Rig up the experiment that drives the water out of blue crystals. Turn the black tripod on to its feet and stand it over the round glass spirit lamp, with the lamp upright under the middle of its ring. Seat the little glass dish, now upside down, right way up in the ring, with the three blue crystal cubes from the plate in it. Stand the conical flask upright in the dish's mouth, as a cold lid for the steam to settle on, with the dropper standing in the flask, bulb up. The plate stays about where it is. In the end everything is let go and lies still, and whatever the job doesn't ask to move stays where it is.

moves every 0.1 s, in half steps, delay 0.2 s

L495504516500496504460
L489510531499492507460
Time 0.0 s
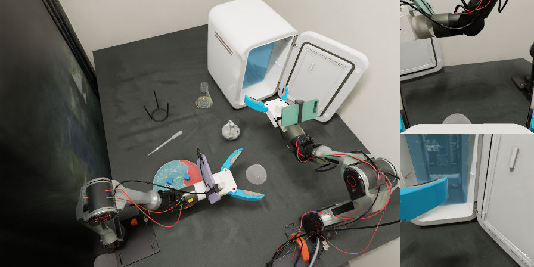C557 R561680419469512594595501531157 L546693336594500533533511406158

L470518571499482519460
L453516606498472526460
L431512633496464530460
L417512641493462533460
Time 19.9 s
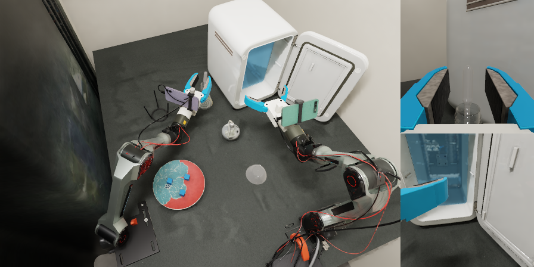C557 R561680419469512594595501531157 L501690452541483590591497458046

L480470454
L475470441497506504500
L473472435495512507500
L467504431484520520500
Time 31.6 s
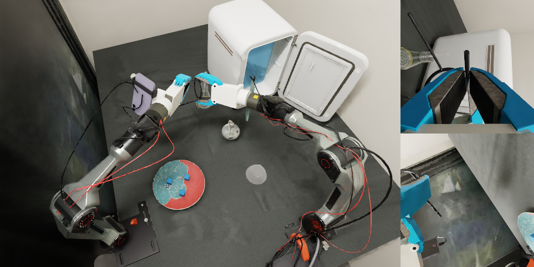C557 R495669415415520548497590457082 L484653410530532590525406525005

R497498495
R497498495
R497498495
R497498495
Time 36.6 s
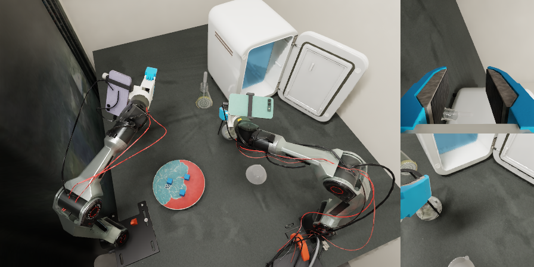C557 R530692402499567574600504497082 L450660421497541591525412540048

R504496507506496490490
R504496507506496490490
R504496507506496490490
R504496507506496490490
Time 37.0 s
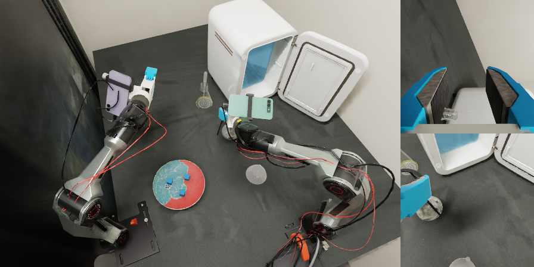C557 R530693403499567574600505498082 L450660421497541591525412540048

R505498504504496491490
R503500501502498495490
hold
hold
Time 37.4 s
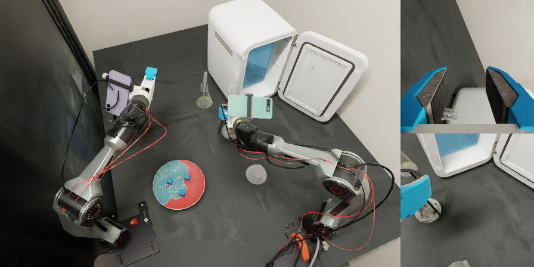C557 R530692403499565576600502499082 L450660421497541591525412540048

hold
hold
hold
R505514502502502499490
R506528503504504500490
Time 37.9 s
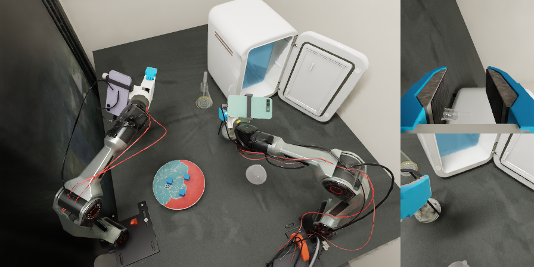C557 R530692403499565576600501500082 L450660421497541591525412540048

R505552504504504503490
R501568502
R496566502
R494556501
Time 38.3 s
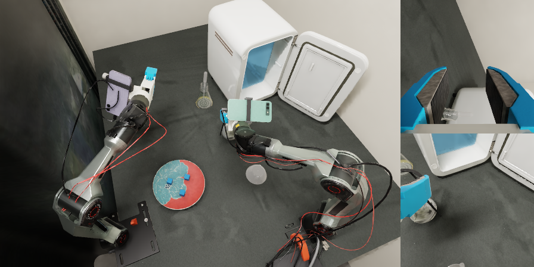C557 R532698404502564577600499498082 L450660421497541591525412540048

R494540501
R496528502
R496516502
R498508501
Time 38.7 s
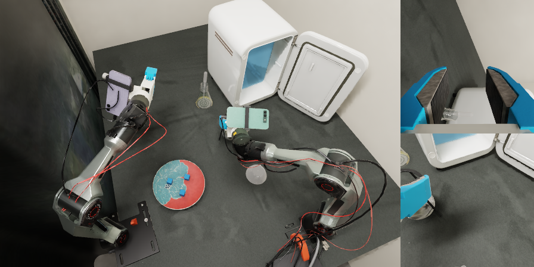C557 R531708404501564577600500499082 L450660421497541591525412540048

R500504500
hold
R502502499501502502532
R502502499501502502532
